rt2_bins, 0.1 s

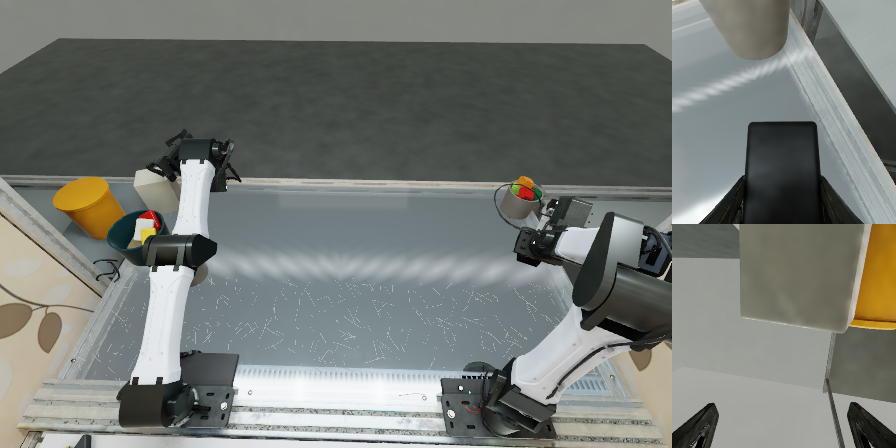R -561 -493 194, -19 -96 -21, 98 -18 -7, 95. L -383 497 62, -59 27 -76, 41 91 1, 50. Camera 119 3 715, -65 -2 -76, -3 100 0

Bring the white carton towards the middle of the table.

0 128 128 128 128 128 128 0 128 128 127 128 129 128 162
